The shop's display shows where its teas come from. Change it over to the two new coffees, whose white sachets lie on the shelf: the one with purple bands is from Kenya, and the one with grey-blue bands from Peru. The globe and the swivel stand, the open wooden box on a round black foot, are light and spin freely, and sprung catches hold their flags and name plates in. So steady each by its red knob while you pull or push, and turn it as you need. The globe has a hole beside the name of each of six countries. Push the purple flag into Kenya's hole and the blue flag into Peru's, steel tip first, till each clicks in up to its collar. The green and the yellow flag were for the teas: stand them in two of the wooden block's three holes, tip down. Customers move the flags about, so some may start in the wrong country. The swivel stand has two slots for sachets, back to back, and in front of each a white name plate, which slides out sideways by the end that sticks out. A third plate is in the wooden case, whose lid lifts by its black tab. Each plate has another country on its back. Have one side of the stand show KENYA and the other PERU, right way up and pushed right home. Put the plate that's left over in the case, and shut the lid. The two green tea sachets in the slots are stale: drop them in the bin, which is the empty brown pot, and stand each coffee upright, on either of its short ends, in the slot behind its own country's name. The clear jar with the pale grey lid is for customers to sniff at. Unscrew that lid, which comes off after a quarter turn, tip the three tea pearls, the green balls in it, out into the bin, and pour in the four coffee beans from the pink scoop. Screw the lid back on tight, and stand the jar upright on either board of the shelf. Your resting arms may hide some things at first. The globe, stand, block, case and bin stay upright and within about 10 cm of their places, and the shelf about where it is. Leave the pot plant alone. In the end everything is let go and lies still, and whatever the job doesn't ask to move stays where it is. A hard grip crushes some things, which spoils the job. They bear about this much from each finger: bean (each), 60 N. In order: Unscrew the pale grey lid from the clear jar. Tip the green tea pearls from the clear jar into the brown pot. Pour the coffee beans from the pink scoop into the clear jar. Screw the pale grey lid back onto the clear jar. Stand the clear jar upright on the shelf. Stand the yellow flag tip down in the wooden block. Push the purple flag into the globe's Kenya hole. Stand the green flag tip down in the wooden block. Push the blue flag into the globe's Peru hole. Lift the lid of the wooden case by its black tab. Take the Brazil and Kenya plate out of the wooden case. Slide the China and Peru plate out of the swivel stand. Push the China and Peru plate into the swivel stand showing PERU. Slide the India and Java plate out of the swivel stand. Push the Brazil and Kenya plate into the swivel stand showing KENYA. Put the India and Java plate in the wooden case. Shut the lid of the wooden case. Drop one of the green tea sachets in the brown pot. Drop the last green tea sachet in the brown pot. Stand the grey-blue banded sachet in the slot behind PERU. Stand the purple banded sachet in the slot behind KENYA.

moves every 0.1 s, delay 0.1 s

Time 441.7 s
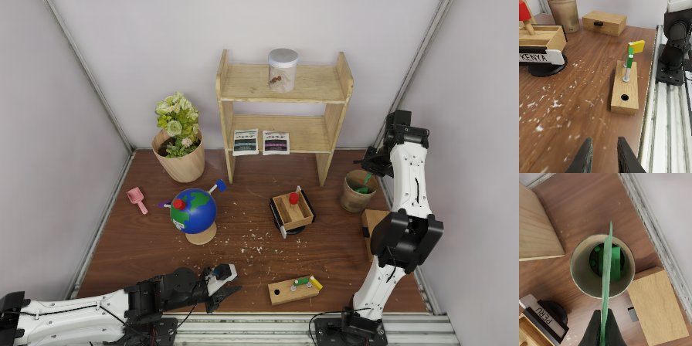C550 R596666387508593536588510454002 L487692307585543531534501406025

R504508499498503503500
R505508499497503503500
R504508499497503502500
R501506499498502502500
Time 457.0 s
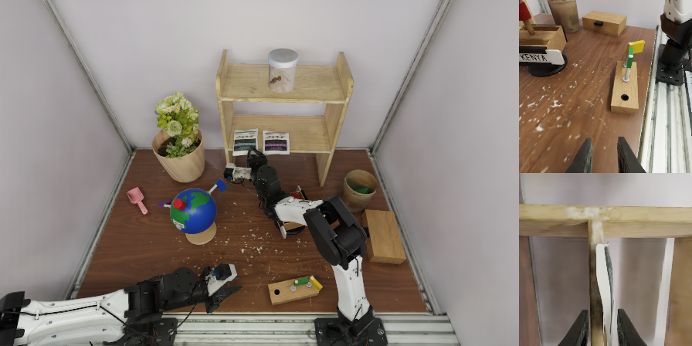C550 R494666415473499596500400499024 L487692307585543531534501406025

R500500500500500500492
R500500499500500500492
R500500500500500500492
R500500500500500500494
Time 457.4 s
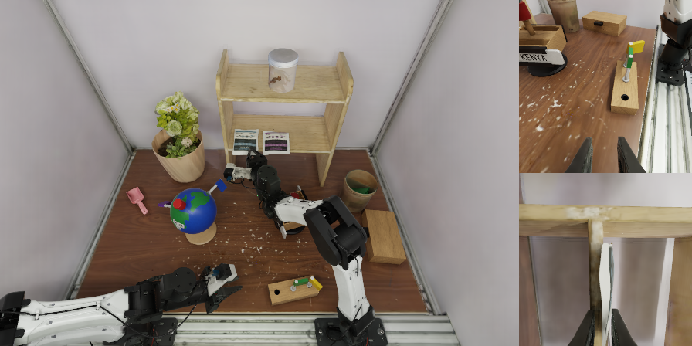C550 R494666415473499596500400499012 L487692307585543531534501406025

R500500500500500500495
R500502499499500500495
R500503499499500500495
R500505499499500499495
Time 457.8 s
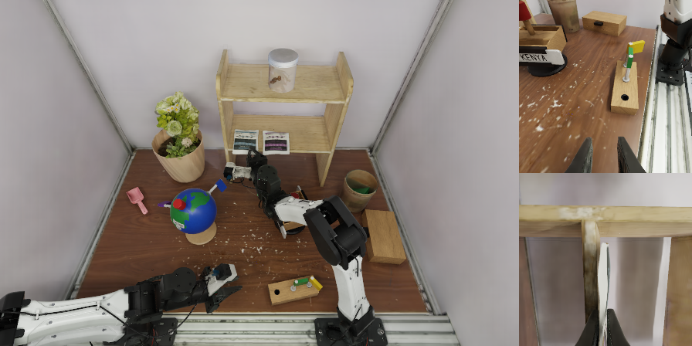C550 R494665415473498596501400498006 L487692307585543531534501406025

R500504499499500499495
R500504499499500499495
R500504499499500499506
R500502499
R500499500498500499500
R500495500
R500491500
R500492499
R501492499
R501493499
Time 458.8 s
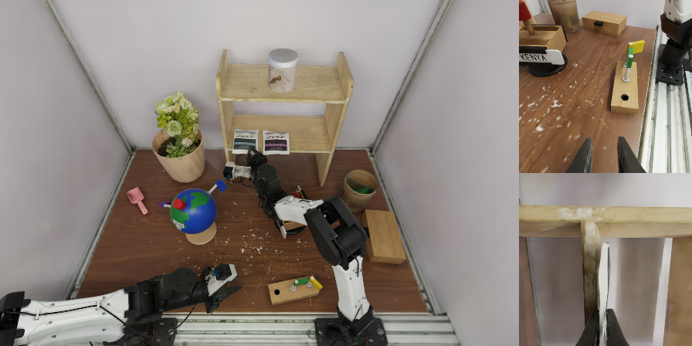C550 R494665415473499596500400499005 L487692307585543531534501406025

R501493498
R501492498
R501492499
R500493499
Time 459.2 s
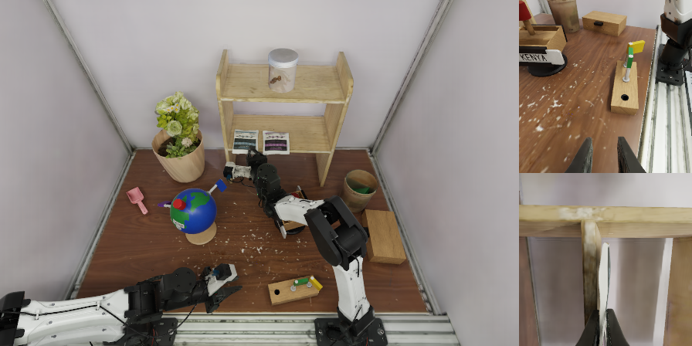C550 R494665415473500596500400500005 L487692307585543531534501406025

R500493499
R500494499
R500494500
R500494500
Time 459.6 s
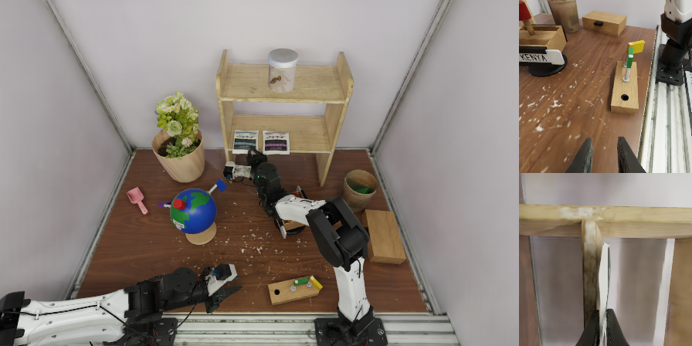C550 R494665415473501596499400501005 L487692307585543531534501406025

R500494500
R500494500
R501495500
R501494500
R500495500
R500495500
R500495500
R500495500
R500495500
R500495500
R501495500
R500495500
R500496500
R499492493
R498490487
R498490483
R498497480498500499500
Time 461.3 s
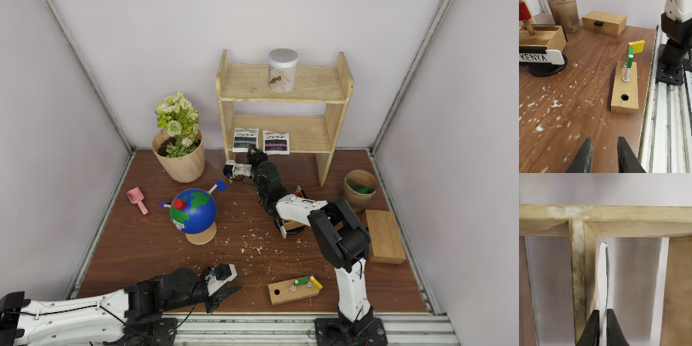C550 R494661414473499596500400499005 L487692307585543531534501406025

R502508483492500499500
R507515487486501499500
R512514489482502500500
R514513488481502500500
